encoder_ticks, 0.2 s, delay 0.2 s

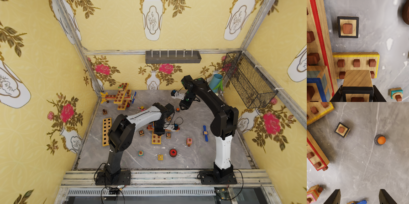R joints 19 120 120 -80 -5 -40, 412 -144 181, 14 13 -98, 86 -50 5, 47. L joints -47 115 93 -69 1 46, 257 28 95, -3 0 -100, -100 5 3, 31. Camera -141 58 882, 65 1 -76, 0 -100 -2
2269,3417,3413,1143,1994,1592,47,1515,3354,3105,1265,2064,2575,31

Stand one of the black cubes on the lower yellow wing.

2269,3417,3409,1144,1994,1592,47,1510,3351,3040,1333,2041,2564,0
